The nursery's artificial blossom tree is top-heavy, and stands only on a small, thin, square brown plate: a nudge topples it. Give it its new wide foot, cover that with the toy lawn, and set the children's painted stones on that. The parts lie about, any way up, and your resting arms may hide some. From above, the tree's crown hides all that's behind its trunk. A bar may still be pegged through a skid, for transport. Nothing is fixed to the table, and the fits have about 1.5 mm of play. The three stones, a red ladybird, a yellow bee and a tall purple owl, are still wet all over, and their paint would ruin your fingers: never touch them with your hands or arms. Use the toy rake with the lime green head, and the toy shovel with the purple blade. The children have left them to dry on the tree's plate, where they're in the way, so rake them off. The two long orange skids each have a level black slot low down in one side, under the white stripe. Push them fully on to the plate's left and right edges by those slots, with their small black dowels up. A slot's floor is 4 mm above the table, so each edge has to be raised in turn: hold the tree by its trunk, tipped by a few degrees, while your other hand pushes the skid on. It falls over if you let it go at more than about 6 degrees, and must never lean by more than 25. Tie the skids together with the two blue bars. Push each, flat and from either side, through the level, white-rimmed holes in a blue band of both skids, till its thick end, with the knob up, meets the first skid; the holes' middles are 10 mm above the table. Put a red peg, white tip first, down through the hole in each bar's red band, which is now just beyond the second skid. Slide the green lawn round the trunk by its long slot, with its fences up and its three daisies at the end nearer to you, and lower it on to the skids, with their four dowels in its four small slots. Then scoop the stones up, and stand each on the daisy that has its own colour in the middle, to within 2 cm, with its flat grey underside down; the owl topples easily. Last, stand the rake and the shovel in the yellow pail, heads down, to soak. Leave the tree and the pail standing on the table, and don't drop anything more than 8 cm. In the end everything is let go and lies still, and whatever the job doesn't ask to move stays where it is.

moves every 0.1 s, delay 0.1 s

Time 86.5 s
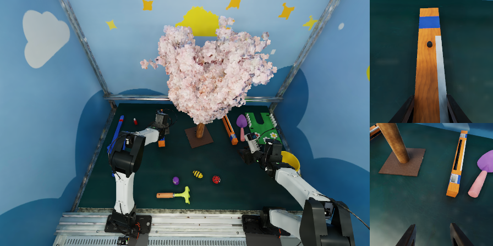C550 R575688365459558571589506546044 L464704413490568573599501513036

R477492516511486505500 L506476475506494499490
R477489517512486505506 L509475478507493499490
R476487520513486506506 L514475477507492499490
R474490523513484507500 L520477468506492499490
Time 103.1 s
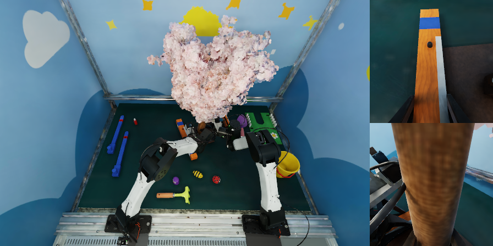C550 R525690404406503533533502594031 L504707395470562572594507533036

R499498499 L501501495501502493490
L498501494500502496490
L495501493499502498490
L493501492
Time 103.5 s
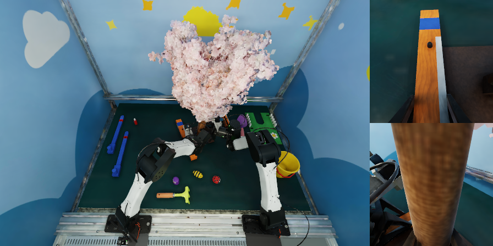C550 R525690404406503534534504594031 L504708395475562574595499532036

L491501492
R499500499503499499490 L491501493498502502490
R501501499503499500490 L491501493497501503490
R502502500 L491501493497501504490
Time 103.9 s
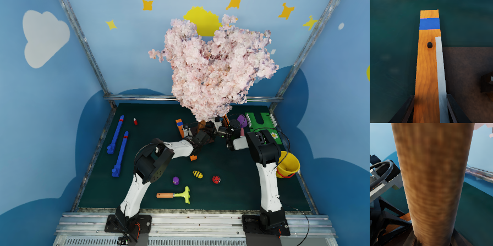C550 R525690404406503534534505594031 L503707394478562576595495531036

R504502500503499501490 L491501493497501504490
R505502500502499502490 L491501493497501504490
R505502500502499502490 L491501493497501505490
R505502500503499501490 L491501494497501505490
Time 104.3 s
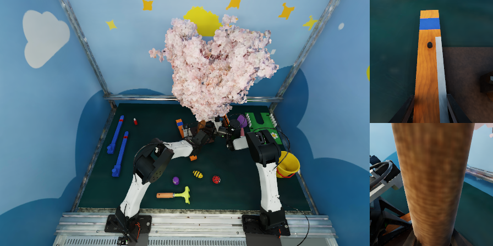C550 R525689404406503534534505594031 L503707394479562576595494531036

R505503501504499501490 L492501494497500504490
R505504500504499500490 L493501495497500504490
R505504501505499500490 L493501496497499503490
R504504501505500500490 L494501496498499502490
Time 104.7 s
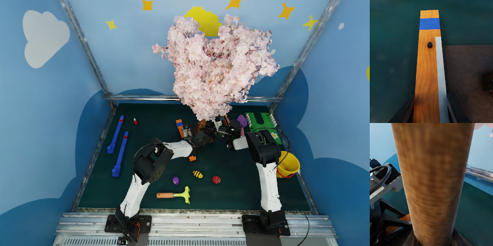C550 R525689404406502533533507594031 L503707394478562575596497529036

R504504501505500500490 L496501497
R504504502504501500490 L497501498
R504503503503501500490 L498501499
R504502504
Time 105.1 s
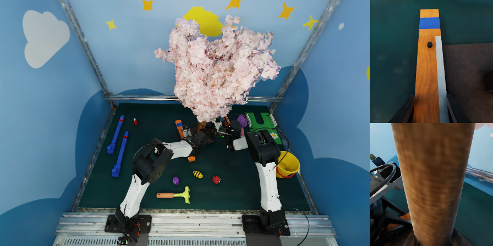C550 R525689403405500531531505595031 L502708393478563575596499529036

R503502504
R502501505
R502501505
R502500504
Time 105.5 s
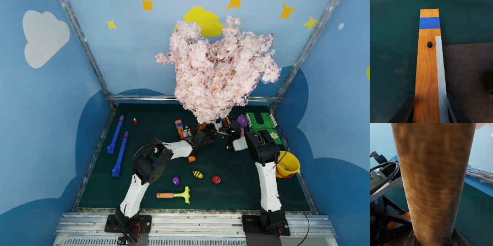C550 R524690402405500530530503595031 L502708393477563574596500529036

R502500504
R501500503 L501500497500498500490
R501500502 L501500495500497500490
R501500501500501500490 L503500497501496500490
L506500499501497500490
R500500500500500500490 L511500502
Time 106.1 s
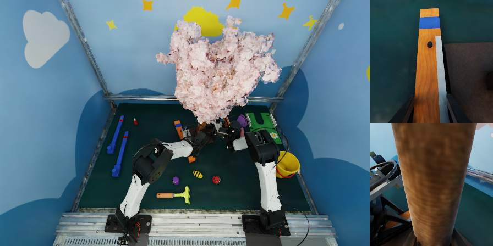C550 R524690402405500530530503595031 L501708391475563573595500533036

R500500499 L515500506
L514500507
L512500507
R499501499 L512500507502502499490
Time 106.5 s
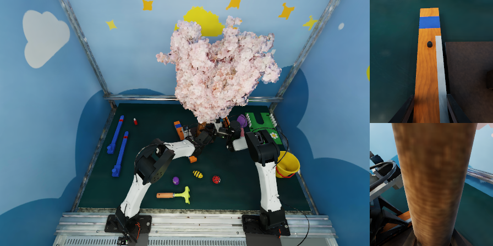C550 R524690402405500530530503595031 L502707391472564572593500536036

R499502499500499499490 L512500507502502499490
R499502499 L513500507502502499490
R498503499 L513500507502502499490
R498504499500499498490 L513500508503502499490
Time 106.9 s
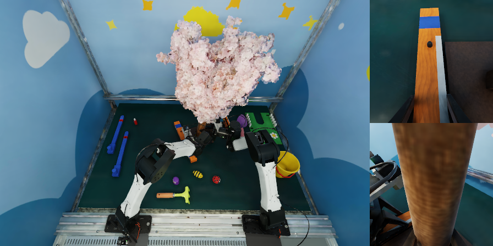C550 R525690402405500530530503595031 L502707391471564571593501536036

R498505499 L513499508503503498490
R497505498500500497490 L513500508503503498490
R497506498500500497490 L513500508503503498490
R497507498500500497490 L514500508503503498490
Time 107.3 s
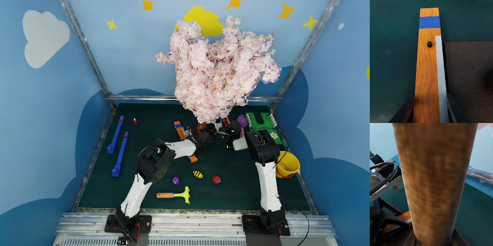C550 R524690402405500530530503595031 L502708391471564571593502536036

R497508498500500496490 L514500508503503498490
R497508498500500496490 L515500509503503497490
R497509498500500496490 L515500509503503497490
R497505498499500497490 L515500509503503497490
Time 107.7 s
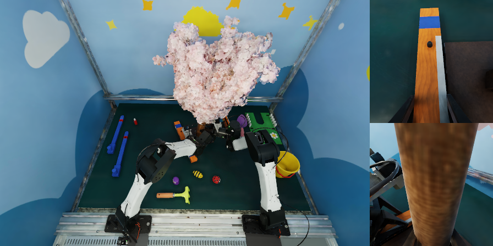C550 R524690402404501530530501596031 L502707391470564571593503536036

R498502498498500498490 L515500509503503497490
R498499498497500500490 L515500509503503497490
R499496499496500501490 L515500509504503496490
R499496498496500500490 L515500509504503496490
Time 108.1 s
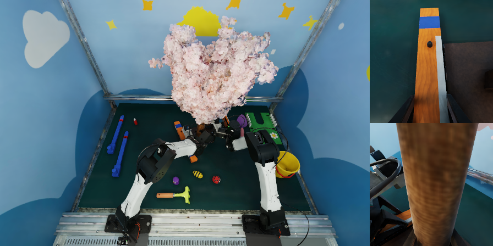C550 R524690402404501529529499596031 L502707391470564571593504536036

R499496498497500500490 L514500508503503496490
R499496498497500500490 L515500508503502496490
R499496498497500500490 L516500508503502496490
R498496498496500500490 L517500508503502497490
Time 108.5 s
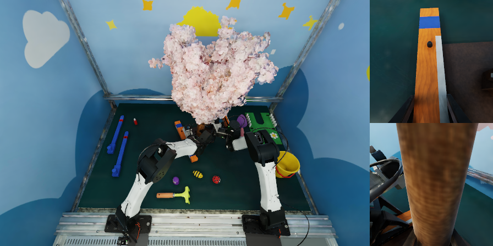C550 R524690402404501529529499596031 L504707392470564571593504536036

R499496498496500500490 L516500507503502497490
R499496498497500500490 L517500507503502497490
R499497499497500500490 L518500507503502496490
R499497499497500500490 L516500506503502496490
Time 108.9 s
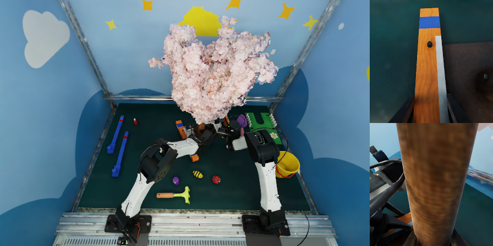C550 R524690402404501529529500596031 L505707393470563571593504535036

R500497499497500501490 L514500505503502496490
R500498499 L512500504503502496490
R500498499 L512500504503502496490
R500498499 L512500504503502496490
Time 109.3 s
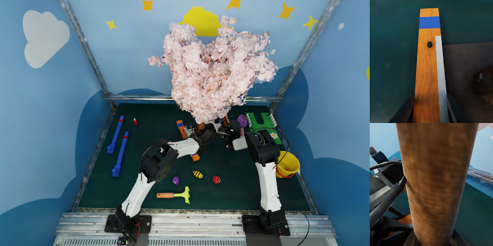C550 R524690402405502530530500595031 L506707393470563571593504535036

R500498499 L512500504503502496490
R500498499 L512500504503502496490
R500498499 L512500504503502496490
R500498499 L511500504503501497490
R500498499 L509500503502501497490
R500498499 L507500503502501498490
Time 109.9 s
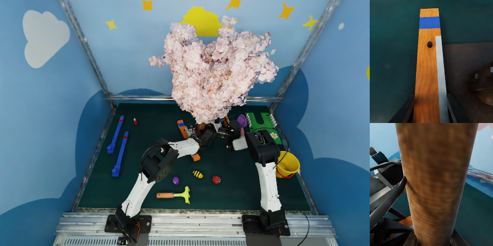C550 R524690402405502530530501595031 L507707393472563572594503534036

L506500502502500498490
L505500502
L505500502
L504500502
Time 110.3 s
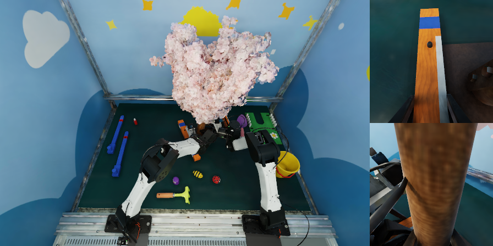C550 R524690402405502530530501595031 L508707394472563572594502534036

L504500502
R500499500500500500490 L502500501501500499490
R500500500 L500500500500500500490
R500500500501500500526 L500500500500500500515
R500500500501500500526 L500500500500500500515
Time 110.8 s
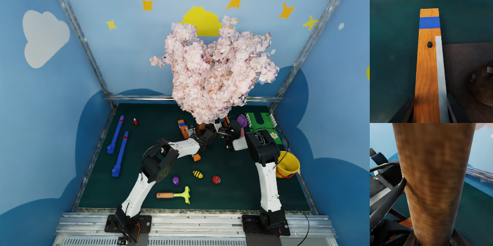C550 R524690402405501530530503595032 L508707394472563572594502534036

R500500500502500499522 L500500500500500500514
R500517501505500496500 L497493502
R500538502503500493500 L495492503
R500543501501501493500 L494492503
